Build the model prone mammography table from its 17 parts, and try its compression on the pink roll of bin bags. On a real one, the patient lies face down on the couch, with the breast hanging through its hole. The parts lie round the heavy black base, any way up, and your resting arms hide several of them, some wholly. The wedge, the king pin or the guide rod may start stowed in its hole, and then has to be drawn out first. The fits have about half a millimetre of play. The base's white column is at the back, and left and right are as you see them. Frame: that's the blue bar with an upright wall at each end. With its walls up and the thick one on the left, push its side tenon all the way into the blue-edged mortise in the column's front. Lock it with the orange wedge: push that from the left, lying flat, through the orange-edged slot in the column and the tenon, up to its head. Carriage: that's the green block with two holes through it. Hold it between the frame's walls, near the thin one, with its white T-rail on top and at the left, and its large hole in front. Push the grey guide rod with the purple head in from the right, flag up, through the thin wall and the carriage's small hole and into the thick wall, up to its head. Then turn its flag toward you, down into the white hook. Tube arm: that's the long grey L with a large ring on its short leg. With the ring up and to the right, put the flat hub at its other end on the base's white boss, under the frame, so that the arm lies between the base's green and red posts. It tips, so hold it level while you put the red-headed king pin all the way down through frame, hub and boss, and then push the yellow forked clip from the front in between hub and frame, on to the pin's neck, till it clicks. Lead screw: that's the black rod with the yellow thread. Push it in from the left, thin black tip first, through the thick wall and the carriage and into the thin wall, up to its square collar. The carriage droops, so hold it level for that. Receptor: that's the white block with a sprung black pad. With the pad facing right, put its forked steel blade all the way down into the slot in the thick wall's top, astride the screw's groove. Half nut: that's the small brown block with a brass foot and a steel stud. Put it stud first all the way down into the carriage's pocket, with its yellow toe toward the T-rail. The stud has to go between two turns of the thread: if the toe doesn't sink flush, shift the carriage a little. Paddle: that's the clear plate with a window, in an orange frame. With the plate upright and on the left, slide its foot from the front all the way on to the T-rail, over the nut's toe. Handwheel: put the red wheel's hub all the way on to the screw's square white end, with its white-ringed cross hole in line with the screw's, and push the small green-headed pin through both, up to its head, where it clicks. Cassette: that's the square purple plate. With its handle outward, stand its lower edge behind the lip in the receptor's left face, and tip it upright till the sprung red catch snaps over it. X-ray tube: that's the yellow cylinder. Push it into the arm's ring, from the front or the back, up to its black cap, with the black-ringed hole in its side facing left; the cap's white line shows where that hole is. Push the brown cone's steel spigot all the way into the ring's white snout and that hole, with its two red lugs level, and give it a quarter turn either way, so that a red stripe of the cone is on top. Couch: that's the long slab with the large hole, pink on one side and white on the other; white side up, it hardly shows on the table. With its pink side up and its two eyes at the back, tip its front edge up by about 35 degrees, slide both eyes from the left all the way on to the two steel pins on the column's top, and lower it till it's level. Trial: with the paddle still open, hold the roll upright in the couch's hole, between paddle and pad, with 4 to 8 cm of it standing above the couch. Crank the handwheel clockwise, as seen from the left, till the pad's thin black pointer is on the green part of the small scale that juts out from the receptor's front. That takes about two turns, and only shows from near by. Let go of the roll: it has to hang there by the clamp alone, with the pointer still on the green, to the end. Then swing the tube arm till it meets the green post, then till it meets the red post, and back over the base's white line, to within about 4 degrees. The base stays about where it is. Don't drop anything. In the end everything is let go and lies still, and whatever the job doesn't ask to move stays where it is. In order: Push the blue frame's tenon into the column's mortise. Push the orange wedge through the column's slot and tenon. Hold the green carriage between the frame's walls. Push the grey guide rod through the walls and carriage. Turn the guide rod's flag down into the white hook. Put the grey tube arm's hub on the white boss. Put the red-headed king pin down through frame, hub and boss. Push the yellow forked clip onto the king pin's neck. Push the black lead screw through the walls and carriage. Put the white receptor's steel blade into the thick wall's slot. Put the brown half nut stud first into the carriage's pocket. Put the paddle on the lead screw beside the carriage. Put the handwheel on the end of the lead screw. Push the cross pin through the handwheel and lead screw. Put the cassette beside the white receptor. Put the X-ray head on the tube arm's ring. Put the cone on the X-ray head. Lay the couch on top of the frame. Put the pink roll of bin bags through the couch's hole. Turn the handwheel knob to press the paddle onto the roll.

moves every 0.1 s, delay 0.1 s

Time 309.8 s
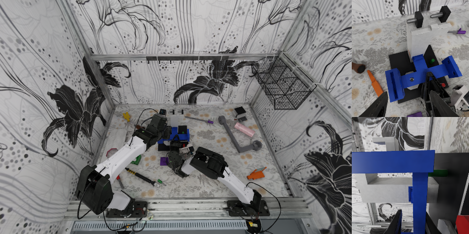C549 R500702387513498599497600502029 L482669378519570569596500473057

R501508496498500496500
R500507485498496494500 L492504507494495500500
R498506474498493491500 L484509514489491500500
R500502473498489488500 L477512519484486500500
